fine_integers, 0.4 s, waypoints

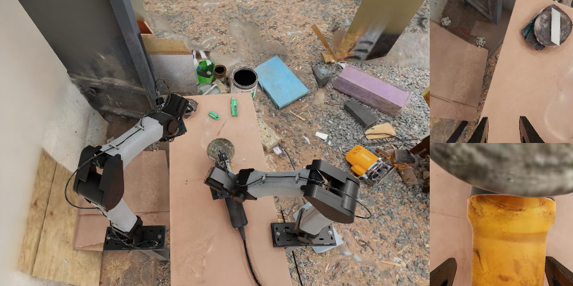R 182 -35 40, 46 13 -88, 28 -96 1, 91. L 369 168 120, 47 13 -87, 36 -93 6, 33. Camera -167 -8 967, 49 1 -87, -2 -100 -2
18152,-3482,3985,-29523,-4240,-7545,9115,36872,16829,11964,-29497,-5723,-7825,3336

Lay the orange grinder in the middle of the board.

17303,-3696,7555,-29399,-4271,-7421,9220,36870,16848,11948,-29503,-5699,-7811,3412
